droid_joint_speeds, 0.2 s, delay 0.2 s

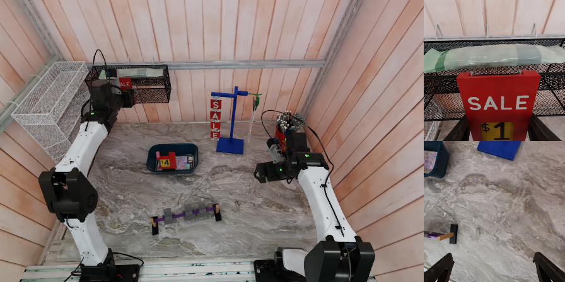R joints -4 73 68 -60 -19 -11, 292 -269 205, 40 30 -87, 25 -95 -21, 90. L joints -2 113 110 -12 0 -1, 607 285 356, 96 -3 -26, -3 -100 2, 61. Camera -114 -51 893, 64 -2 -77, -3 -100 0

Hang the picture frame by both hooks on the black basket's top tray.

[-0.04, -0.04, -0.01, -0.15, 0.19, -0.03, 0.00, 0.00, 0.01, 0.03, -0.03, 0.00, 0.00, 0.40]
